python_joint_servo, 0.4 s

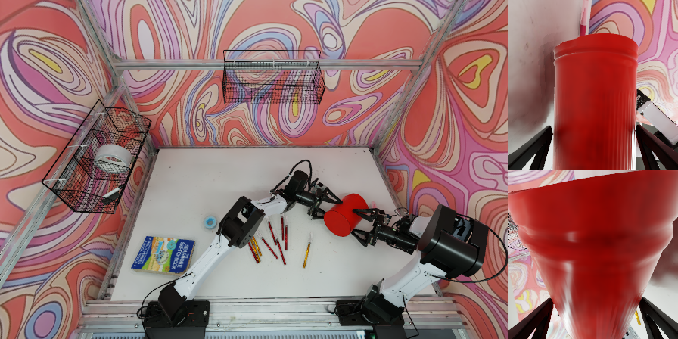R joints -37 103 41 -36 -76 7, 284 -313 88, 56 80 -23, -35 -2 -93, 92. L joints -45 160 122 21 66 -89, 340 -252 78, -37 -92 -12, 18 -20 96, 89. Camera -115 65 881, 63 -1 -77, -1 -100 0
right.servo_j([-0.650, 1.795, 0.718, -0.635, -1.331, 0.131])
right.gripper.move(0.092)
left.servo_j([-0.793, 2.794, 2.136, 0.361, 1.156, -1.545])
left.gripper.move(0.089)

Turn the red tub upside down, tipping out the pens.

right.servo_j([-0.732, 1.695, 0.712, -0.908, -1.376, 0.151])
right.gripper.move(0.089)
left.servo_j([-0.825, 2.654, 2.061, 0.197, 1.110, -1.696])
